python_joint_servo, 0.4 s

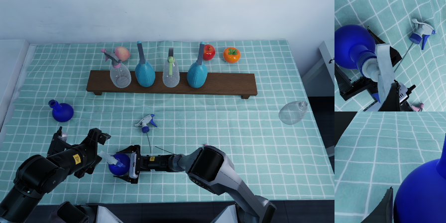R joints 56 132 -56 -34 -62 5, 185 183 35, 5 97 -24, 100 -4 7, 84. L joints -31 51 -54 3 64 -95, 195 190 243, 47 -24 -85, 74 -42 53, 71. Camera 22 -18 857, 43 1 -90, -1 -100 -2
right.servo_j([0.977, 2.312, -0.980, -0.601, -1.083, 0.087])
right.gripper.move(0.084)
left.servo_j([-0.540, 0.897, -0.937, 0.051, 1.111, -1.650])
left.gripper.move(0.071)

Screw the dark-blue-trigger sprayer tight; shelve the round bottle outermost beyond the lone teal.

right.servo_j([0.981, 2.314, -0.982, -0.598, -1.088, 0.084])
right.gripper.move(0.043)
left.servo_j([-0.553, 0.890, -0.931, 0.007, 1.191, -1.700])
left.gripper.move(0.072)
